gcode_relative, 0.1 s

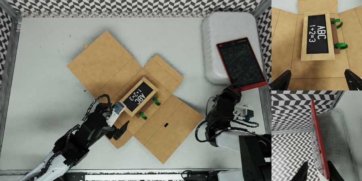R 367 -401 85, 76 -62 -19, -14 13 -98, 33. L 255 68 88, 52 -52 -68, -71 -71 -1, 91. Camera 155 7 851, 25 -1 -97, -1 -100 1

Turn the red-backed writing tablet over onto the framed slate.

T1 G91 G1 X-0.1 Y0.1 Z5.1 A-0.1 B0.1 C0.1 S24.3
T2 G91 G1 X0.0 Y0.0 Z0.0 A0.0 B0.0 C0.0 S91.6
